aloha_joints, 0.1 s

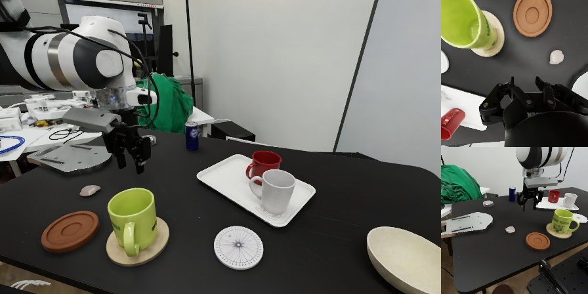R joints 22 23 -12 -139 9 161 16, 474 67 83, -2 -3 -100, 23 97 -3, 62. Camera 33 -261 392, 89 17 -43, 20 -98 3
[0.392, 0.401, -0.213, -2.434, 0.161, 2.815, 0.280, 0.71]

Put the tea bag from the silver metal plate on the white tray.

[0.445, 0.393, -0.189, -2.452, 0.156, 2.834, 0.317, 0.71]
